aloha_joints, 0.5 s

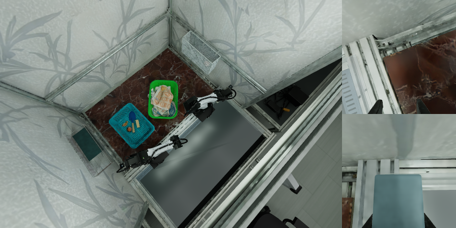R joints -110 41 22 -34 -12 -15, -43 -519 90, -1 -63 -78, -100 2 0, 42. L joints 71 32 35 -57 1 1, 65 470 143, 20 54 -82, 94 -35 0, 35. Camera -67 167 1302, 17 -16 -97, -68 -73 0
[1.246, 0.554, 0.615, -0.997, 0.026, 0.010, 0.38, -1.922, 0.714, 0.387, -0.595, -0.203, -0.267, 0.46]

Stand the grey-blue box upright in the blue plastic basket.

[1.252, 0.544, 0.607, -0.961, 0.025, 0.004, 0.39, -1.921, 0.708, 0.394, -0.598, -0.203, -0.266, 0.00]
